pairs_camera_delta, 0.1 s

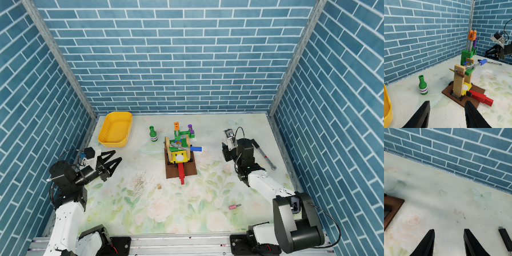R 171 73 917, -23 -41 89, 92 -38 6, 38. L -306 114 761, 69 -51 51, 72 52 -46, 45. Camera 914, 0 -64 -77

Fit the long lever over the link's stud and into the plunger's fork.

R: position x=+26 y=+6 z=+18 rotation rx=-7.0 ry=-0.2 rz=-2.1 grip=+1 | L: rotation rx=+0.1 ry=+0.0 rz=+0.0 grip=+1
